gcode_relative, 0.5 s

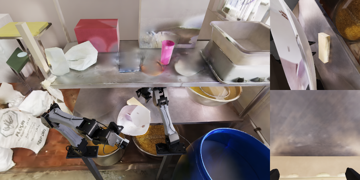R 435 -141 63, -10 10 -99, -77 -64 1, 92. L 22 24 277, 60 -61 -51, -30 43 -85, 5. Camera -429 -40 1036, 71 -2 -70, -3 -100 0

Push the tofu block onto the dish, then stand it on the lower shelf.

T2 G91 G1 X0.1 Y2.0 Z-60.1 A1.0 B1.7 C2.1 S0.0
